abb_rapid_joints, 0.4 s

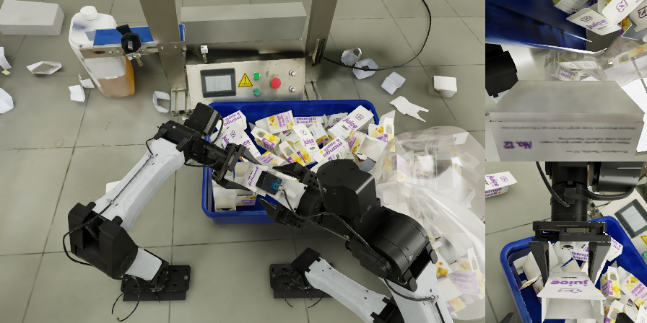R joints 40 46 87 -74 -5 -32, 135 -90 383, 59 60 -54, 81 -44 40, 68. L joints -28 88 81 -62 61 -88, 214 -59 268, -25 -86 -45, 81 -44 39, 67. Camera -87 -17 875, 49 -3 -87, -2 -100 2
T_ROB_R: MoveAbsJ [39.8,45.8,86.7,-73.8,-4.5,-31.5], vmax, fine, tool0;
T_ROB_R: g_MoveTo 68.4;
T_ROB_L: MoveAbsJ [-27.9,88.1,81.1,-61.6,61.1,-88.2], vmax, fine, tool0;
T_ROB_L: g_MoveTo 66.9;

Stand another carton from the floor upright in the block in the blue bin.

T_ROB_R: MoveAbsJ [39.4,45.8,86.7,-73.9,-4.5,-31.5], vmax, fine, tool0;
T_ROB_R: g_MoveTo 69.2;
T_ROB_L: MoveAbsJ [-27.9,88.1,80.7,-61.5,61.1,-88.2], vmax, fine, tool0;
T_ROB_L: g_MoveTo 65.9;
